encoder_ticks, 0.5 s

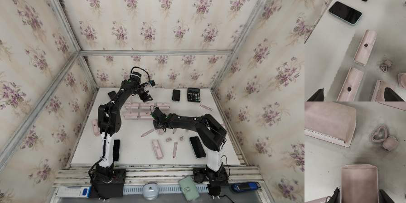R joints 46 112 71 -23 15 27, 335 -8 44, 47 14 -87, 28 -96 0, 48. L joints -18 127 120 -51 30 44, 496 57 184, 30 -61 -73, -93 -36 -8, 76. Camera -133 56 875, 63 -2 -77, -2 -100 1
2574,3328,2851,1790,2215,2359,48,1843,3496,3418,1470,2386,2548,76

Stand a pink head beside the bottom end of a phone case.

2572,3333,2851,1795,2215,2358,40,1861,3221,3118,1539,2317,2449,76
